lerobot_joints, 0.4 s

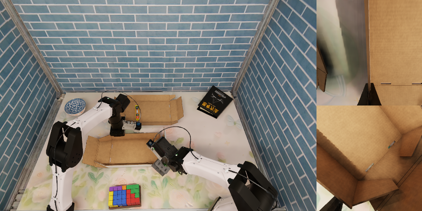R joints 47 82 46 -28 11 -7, 242 -94 64, 42 19 -89, 72 -66 20, 81. L joints -25 123 102 -67 1 64, 381 123 60, 2 -3 -100, -100 -2 -2, 3. Camera -119 -62 895, 64 -1 -77, -1 -100 0
{"right_j1.pos": 46.6, "right_j2.pos": 81.5, "right_j3.pos": 45.5, "right_j4.pos": -28.0, "right_j5.pos": 10.6, "right_j6.pos": -6.6, "right_grip.pos": 89, "left_j1.pos": -25.3, "left_j2.pos": 123.2, "left_j3.pos": 102.3, "left_j4.pos": -67.4, "left_j5.pos": 0.8, "left_j6.pos": 63.5, "left_grip.pos": 3}

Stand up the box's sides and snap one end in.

{"right_j1.pos": 46.6, "right_j2.pos": 81.0, "right_j3.pos": 45.9, "right_j4.pos": -25.2, "right_j5.pos": 11.9, "right_j6.pos": -6.6, "right_grip.pos": 87, "left_j1.pos": -24.8, "left_j2.pos": 125.1, "left_j3.pos": 99.7, "left_j4.pos": -67.6, "left_j5.pos": -0.2, "left_j6.pos": 64.5, "left_grip.pos": 0}
